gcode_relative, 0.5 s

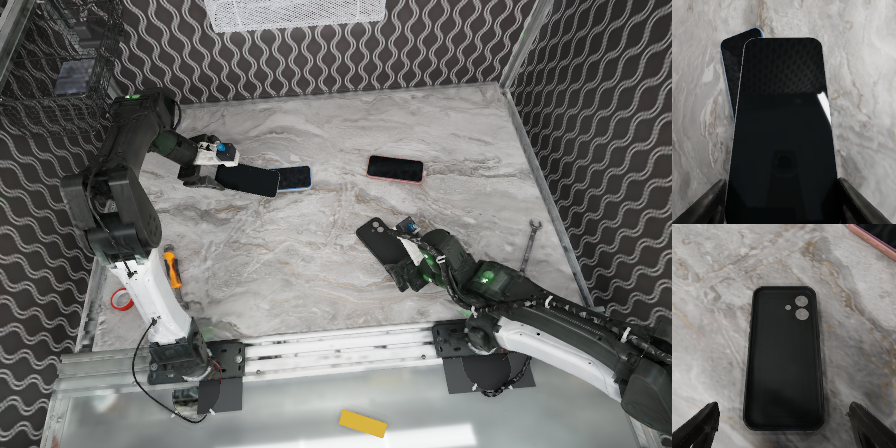R 184 -164 52, 59 37 -72, 53 -85 0, 92. L 403 239 123, 4 -53 -85, -96 21 -17, 71. Camera -127 4 848, 46 -2 -89, -8 -100 -2

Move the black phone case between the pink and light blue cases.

T1 G91 G1 X-0.2 Y-0.4 Z-0.5 A-0.1 B0.0 C0.0 S93.2
T2 G91 G1 X4.3 Y0.9 Z-1.4 A-0.1 B-0.3 C-0.7 S30.4
